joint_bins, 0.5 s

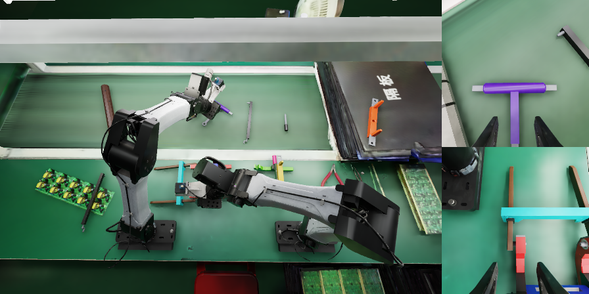R joints 66 91 51 -19 -15 -22, 113 91 86, -3 57 -82, 100 3 -1, 44. L joints -22 123 84 -16 11 14, 482 45 53, 46 -38 -80, -63 -77 0, 41. Camera 3 5 773, 38 2 -92, 1 -100 -2

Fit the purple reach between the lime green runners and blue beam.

131 137 126 144 132 130 120 128 136 130 136 127 128 87
